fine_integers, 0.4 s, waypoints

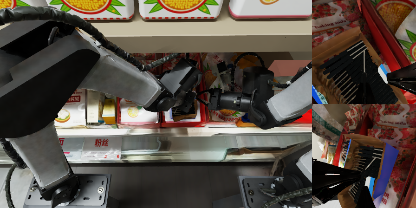R 291 -85 94, 44 79 -43, 46 -61 -64, 0. L 297 -39 87, 55 -35 -76, -51 -86 3, 5. Camera -58 46 595, 53 1 -85, 1 -100 -1
29141,-8464,9393,-20934,-2792,-8052,0,29650,-3884,8708,26683,-7097,9809,518

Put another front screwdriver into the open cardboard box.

29065,-8573,9119,-21190,-2611,-7874,0,30524,-3876,8608,26955,-6937,10234,118
